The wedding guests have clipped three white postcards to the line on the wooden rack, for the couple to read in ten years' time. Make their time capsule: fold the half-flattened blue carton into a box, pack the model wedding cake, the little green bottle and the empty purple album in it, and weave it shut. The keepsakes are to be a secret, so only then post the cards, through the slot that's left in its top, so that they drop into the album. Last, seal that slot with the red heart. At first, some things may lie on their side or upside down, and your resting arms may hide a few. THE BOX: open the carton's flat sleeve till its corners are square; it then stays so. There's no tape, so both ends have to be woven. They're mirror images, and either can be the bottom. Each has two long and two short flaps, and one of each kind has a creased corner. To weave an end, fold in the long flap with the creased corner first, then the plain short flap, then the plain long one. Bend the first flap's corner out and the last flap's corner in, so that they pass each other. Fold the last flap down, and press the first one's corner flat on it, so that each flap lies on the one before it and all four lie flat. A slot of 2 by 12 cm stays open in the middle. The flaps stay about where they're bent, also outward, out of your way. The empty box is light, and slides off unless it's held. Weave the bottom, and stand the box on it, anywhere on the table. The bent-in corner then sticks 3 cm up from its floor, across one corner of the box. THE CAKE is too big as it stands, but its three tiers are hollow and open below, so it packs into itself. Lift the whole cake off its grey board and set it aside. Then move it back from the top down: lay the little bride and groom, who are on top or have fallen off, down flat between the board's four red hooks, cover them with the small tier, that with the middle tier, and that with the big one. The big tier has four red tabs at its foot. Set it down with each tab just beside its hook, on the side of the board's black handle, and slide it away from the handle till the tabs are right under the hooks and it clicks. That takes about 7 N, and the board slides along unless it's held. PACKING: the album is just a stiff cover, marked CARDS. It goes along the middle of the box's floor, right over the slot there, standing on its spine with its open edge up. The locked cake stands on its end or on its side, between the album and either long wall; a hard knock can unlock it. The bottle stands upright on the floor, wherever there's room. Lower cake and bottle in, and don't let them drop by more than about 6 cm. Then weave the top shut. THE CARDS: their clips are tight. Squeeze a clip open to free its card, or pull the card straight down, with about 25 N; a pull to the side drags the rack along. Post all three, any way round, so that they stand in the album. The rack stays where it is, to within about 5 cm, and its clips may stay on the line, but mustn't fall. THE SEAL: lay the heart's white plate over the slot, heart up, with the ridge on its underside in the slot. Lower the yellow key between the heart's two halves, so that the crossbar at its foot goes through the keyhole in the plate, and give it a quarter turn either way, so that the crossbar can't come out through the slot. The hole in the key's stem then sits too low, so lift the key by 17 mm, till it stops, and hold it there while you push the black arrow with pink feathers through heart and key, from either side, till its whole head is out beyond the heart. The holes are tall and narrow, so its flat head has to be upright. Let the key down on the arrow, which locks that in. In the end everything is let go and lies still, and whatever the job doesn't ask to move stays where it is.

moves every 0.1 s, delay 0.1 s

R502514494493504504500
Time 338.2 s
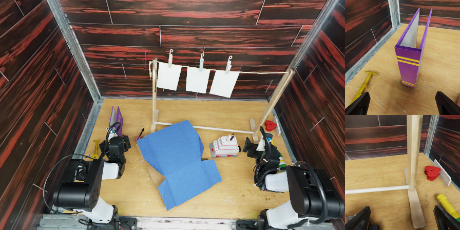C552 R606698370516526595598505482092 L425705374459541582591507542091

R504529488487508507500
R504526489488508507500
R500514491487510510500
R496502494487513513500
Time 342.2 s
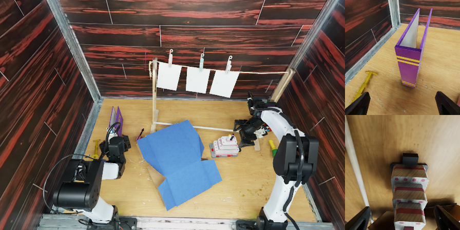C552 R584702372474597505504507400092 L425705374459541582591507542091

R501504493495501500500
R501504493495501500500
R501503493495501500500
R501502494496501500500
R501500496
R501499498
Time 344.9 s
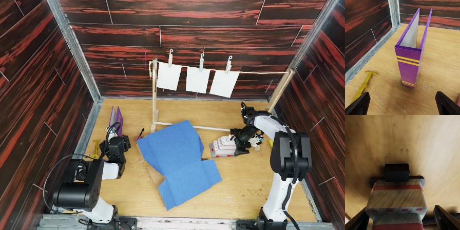C552 R581716368474597498502499400092 L425705374459541582591507542091

R502499505502501500500
R503499505
R502499505502501500493
R501499504502500500493
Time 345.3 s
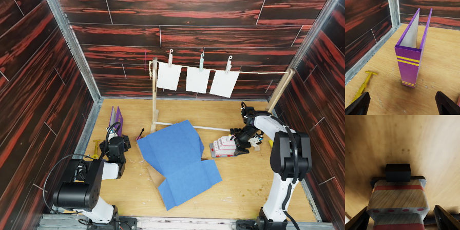C552 R581716368474597498502499400089 L425705374459541582591507542091

R501499504502500500487
R501499504502500500487
R501499503501500500487
R500499502501500500487
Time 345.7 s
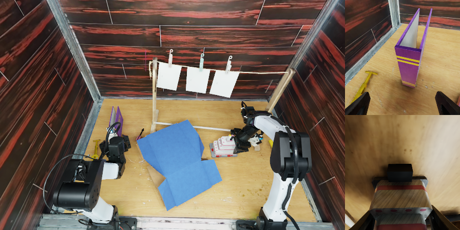C552 R581716369474597500502500400071 L425705374459541582591507542091

R501499501500500500487
R501499501500500500487
R501499500500500500493
R500499500500500500493
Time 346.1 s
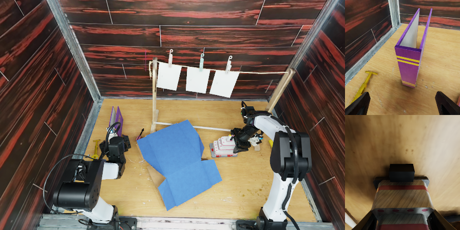C552 R581716369474597500502500400070 L425705374459541582591507542091

R500499500500500500493
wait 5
R500495497499500500490
R500491494497500500490
R500484495
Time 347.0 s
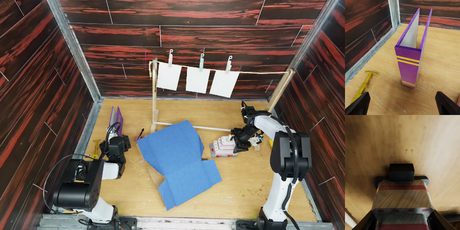C552 R581716369474597499502500400070 L425705374459541582591507542091

R500479495
R502476494
R503474492500499501490
R509474485502499501490
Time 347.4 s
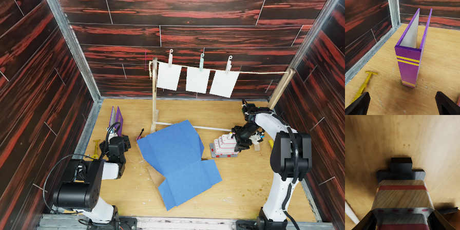C552 R581711368474596497502497400070 L425705374459541582591507542091

R513473479504499501490
R517474470505499501490
R520480461504499500490
R513487469
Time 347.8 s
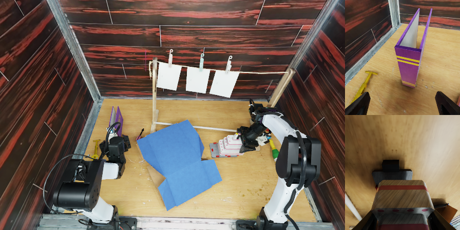C552 R587705361474597499500500400070 L425705374459541582591507542091

R513492469
R515495468502498500490
R513497471
R515495470503499499490
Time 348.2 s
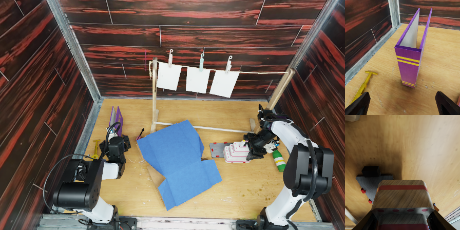C552 R592705351473596498499498400070 L425705374459541582591507542091

R515496468504498499490
R512497470503498499490
R514497469503498499490
R514498469503497498490
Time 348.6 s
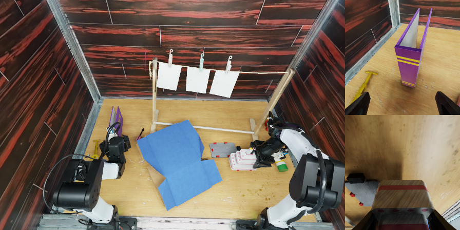C552 R596704342473596500498499400070 L425705374459541582591507542091

R512500469502497499490
R513502474504498498490
R511505479504499498490
R509506483504499498490
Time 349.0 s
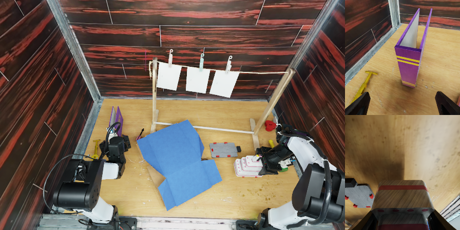C552 R601705333473596501497500400070 L425705374459541582591507542091

R507509490504499498490
R505510496505499498490
R503511498504499498490
R503510499504500498490
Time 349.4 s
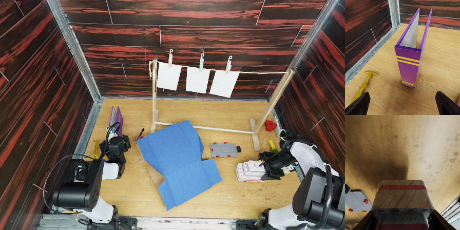C552 R602708330474596502496501400070 L425705374459541582591507542091

R502507498503500498490
R500507495
R499507493500499499490
R498505493
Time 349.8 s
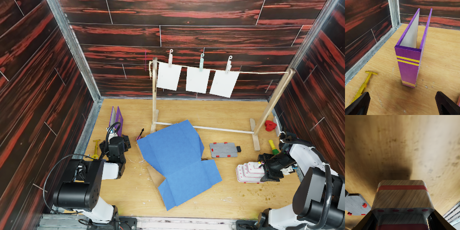C552 R602710330474597502495501400070 L425705374459541582591507542091

R499503496
R499503496
R499502496
R499502496
R499502497
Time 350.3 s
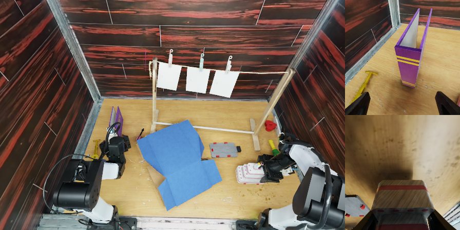C552 R602711329474597501495500400070 L425705374459541582591507542091

R500500498
hold
hold
hold
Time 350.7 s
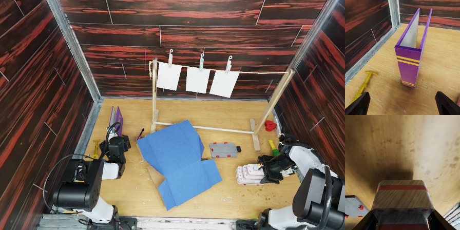C552 R602711329475597503496502400070 L425705374459541582591507542091

hold
hold
R500504499
R500507500
R500507500
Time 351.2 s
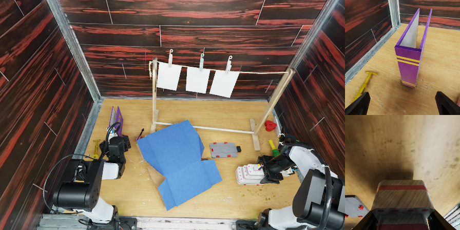C552 R602711328475597502496501400070 L425705374459541582591507542091

R500507501
R500509501
R500508501
R500509501
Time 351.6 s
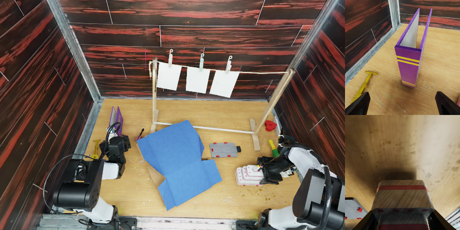C552 R602713328475597503496502400070 L425705374459541582591507542091

R500510501
R500511500
R500512500
R500512501
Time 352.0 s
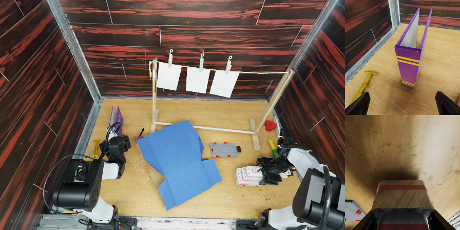C552 R602715329476597504496503400070 L425705374459541582591507542091

R500511500
R500511500
R500512500
R500511500
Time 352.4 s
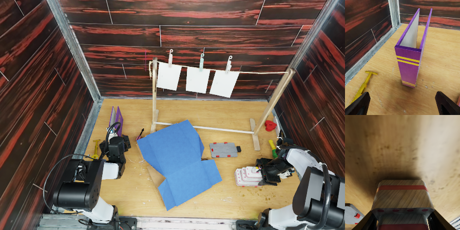C552 R602717329476597504496503400070 L425705374459541582591507542091

R500509500
R500500500500500500490
hold
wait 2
R500500500500500500514
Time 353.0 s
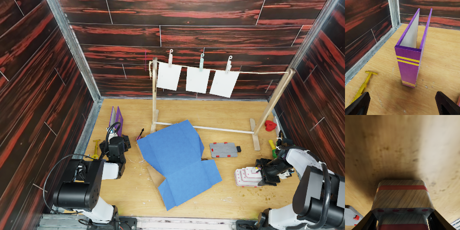C552 R602718329475597504496503400070 L425705374459541582591507542091

R500500500500500500514
R500500500500500500511
hold
hold
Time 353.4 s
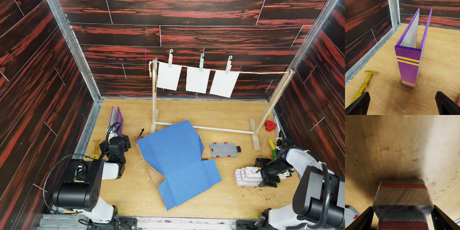C552 R602718329475597504496503400083 L425705374459541582591507542091

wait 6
R500491492497499501500
R499481485493498503500
R501468488496500505500
R504458496500501506500
R502460502505505510500
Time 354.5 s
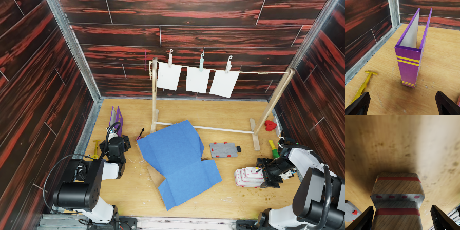C552 R604711327474597502496501400083 L425705374459541582591507542091

R497465505508507515500
R492475501508510520500
R490480498509511522500
R490482497509512523500
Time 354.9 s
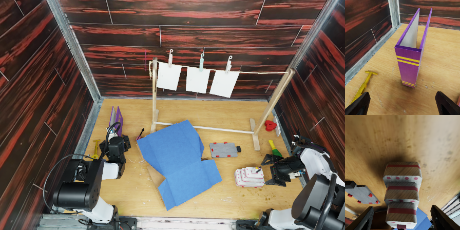C552 R605703327462592514485509402083 L425705374459541582591507542091

R489483496510512523500
R487484495509512524500
R487484495509512525500
R487483496510513525500
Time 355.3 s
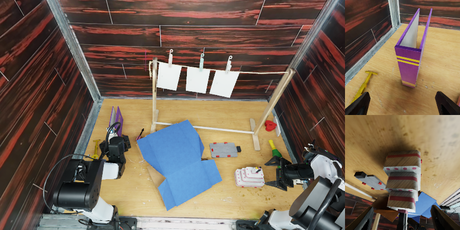C552 R605699325449581529468513406083 L425705374459541582591507542091

R487483496510513525500
R487483496511513525500
R488481496511513524500
R489481497511513524493
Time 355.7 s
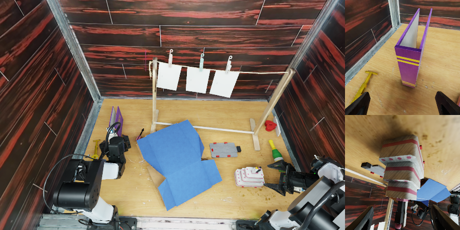C552 R603697323440566544452514414083 L425705374459541582591507542091

R490481497511513525493
R490481497511513525487
R491481497511514526487
R492480497511514525487
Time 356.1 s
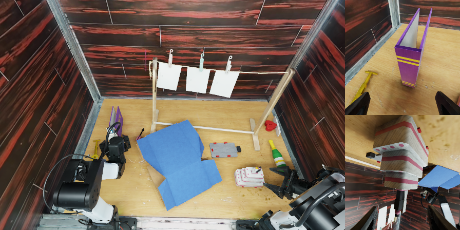C552 R602694321435549559438512422066 L425705374459541582591507542091

R493479497511514525487
R495484498507513522488
R497488499503511519493
R498490501501507513500
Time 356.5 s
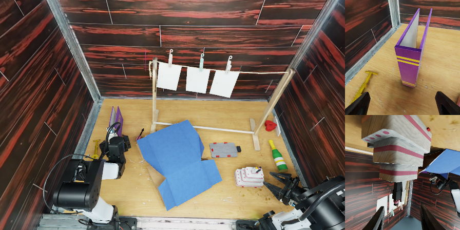C552 R600692319436533569428506431050 L425705374459541582591507542091

R499491502501505510500
R499491503500504509500
R499492502500503509500
R499492502499503509500
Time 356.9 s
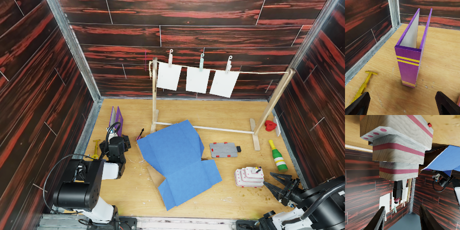C552 R600692319437531571427506432050 L425705374459541582591507542091

R499492502499503509500
R499493502499503507500
R499495501499502505500
R499496500499501504500
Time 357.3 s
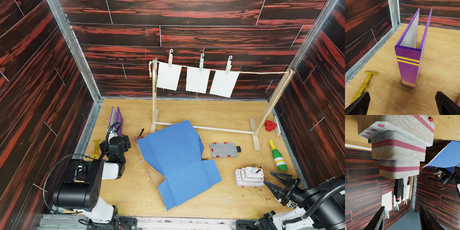C552 R601691319437528572425503434050 L425705374459541582591507542091

R498497499499501504500
R498497499499500503500
R497497499499500503500
R497497499
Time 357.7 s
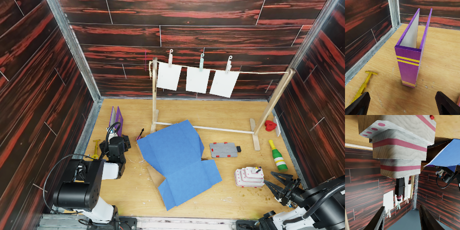C552 R601691320437527573424502435050 L425705374459541582591507542091

R497497499
R493499511501496500500
R491500520502493497500
R492501522503493495500
R497506521504498493500
R501510519505501491500
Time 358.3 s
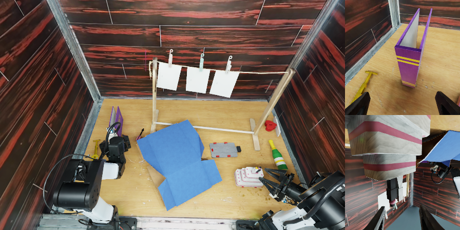C552 R595689323430525567430495428050 L425705374459541582591507542091

R501512517506502491500
R500512515506502492500
R502512515506502491500
R503511515507502491500
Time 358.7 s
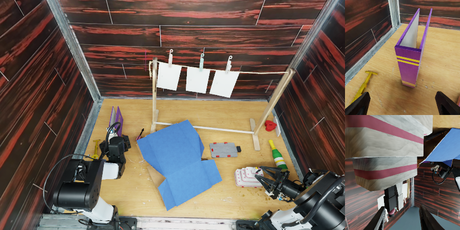C552 R591690325430525566430493429050 L425705374459541582591507542091

R505509516507502490500
R506508516508502491500
R508507515508502491500
R510506513509502491500
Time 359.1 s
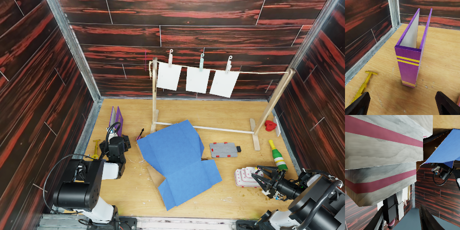C552 R589692327430526566430492429050 L425705374459541582591507542091

R511505512509501490500
R510503511509500490500
R511504510508501491500
R511504509508502492500
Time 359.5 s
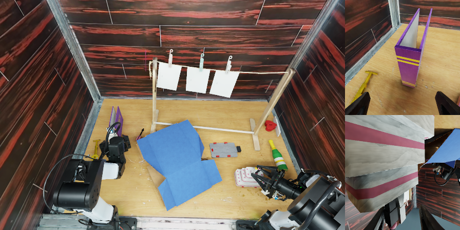C552 R590692327430526567429491430050 L425705374459541582591507542091

R511504508508502492495
R510504508508501492495
R509504508508500492492
R509504508508500492492
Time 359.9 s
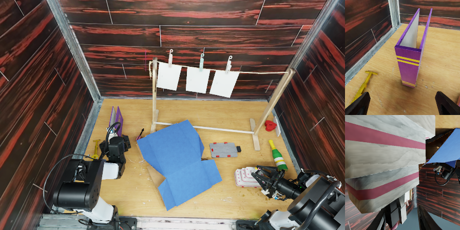C552 R590692327431526567429491430043 L425705374459541582591507542091

R510504508508501492492
R509504507507500492492
R508504506506500493492
R507503505505500494492
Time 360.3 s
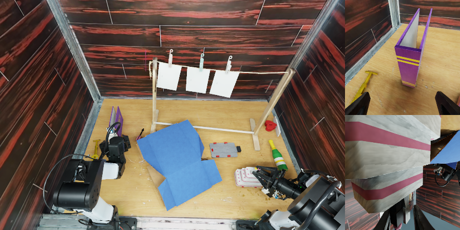C552 R591693328432526568429495430030 L425705374459541582591507542091

R506502504504500495492
R504501503503500497492
R502500502501500498492
R502500501501500499495
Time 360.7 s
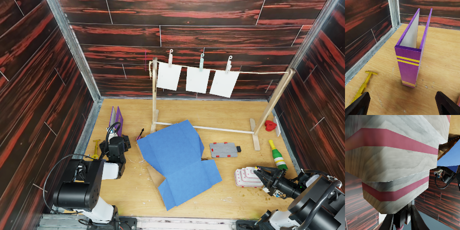C552 R592693329433526569428499430024 L425705374459541582591507542091

R501500501500500499495
R501500500500500499506
hold
hold
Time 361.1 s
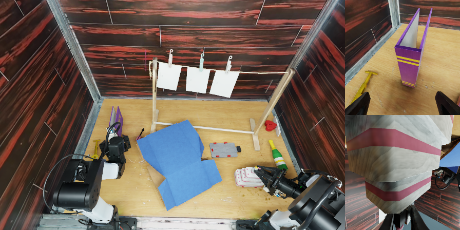C552 R592693330433526569428501430024 L425705374459541582591507542091

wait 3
R497493498497500502500
R495486497494500504500
R499485503492499499500
R503489509489499494500
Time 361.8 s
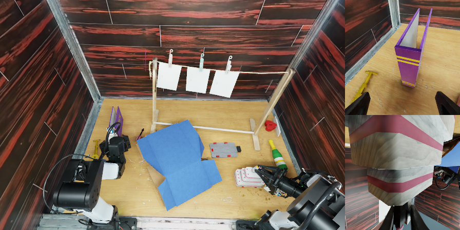C552 R593690330434527570428501431024 L425705374459541582591507542091

R503495516488497486500
R501499520488495481500
R499503523489494478500
R499506525490494476500
